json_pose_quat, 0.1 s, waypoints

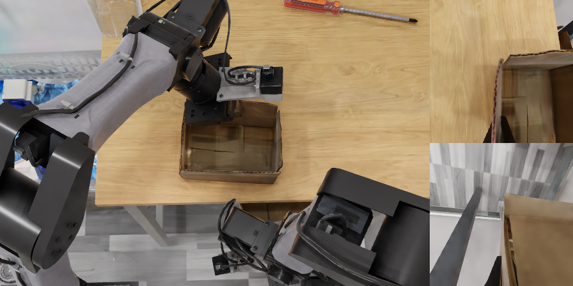R 89 -111 -106, 12 -8 -99, 98 17 10, 6. L 291 -32 72, -9 -50 -86, -99 10 5, 4. Camera 2 7 858, 29 -1 -96, -3 -100 0
{"right": {"position": [0.089, -0.111, -0.106], "rotation": [0.070, 0.643, 0.763, 0.009], "gripper": 0.006}, "left": {"position": [0.291, -0.032, 0.072], "rotation": [0.209, 0.653, -0.710, 0.159], "gripper": 0.004}}

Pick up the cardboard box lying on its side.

{"right": {"position": [0.084, -0.124, -0.104], "rotation": [0.084, 0.636, 0.767, -0.019], "gripper": 0.000}, "left": {"position": [0.280, -0.010, 0.089], "rotation": [0.218, 0.639, -0.718, 0.167], "gripper": 0.000}}
